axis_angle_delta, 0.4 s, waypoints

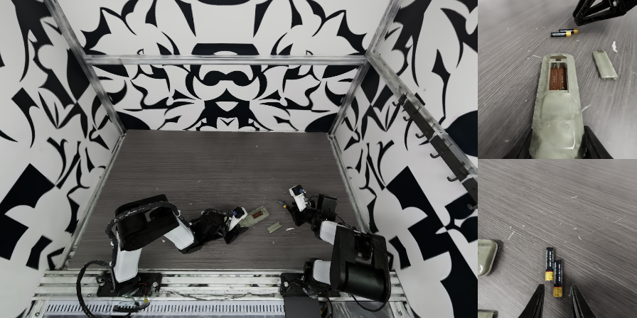R 282 -279 37, 66 40 -64, 52 -85 0, 25. L 218 -74 12, 43 -77 -48, -87 -48 0, 50. Camera -135 -49 871, 62 -1 -78, 0 -100 1

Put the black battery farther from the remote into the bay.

right position: 0.0 0.0 -2.4; rotation: -0.16 0.74 -0.65 0.2; gripper: 2.5
left position: 0.0 0.0 0.0; gripper: 3.8
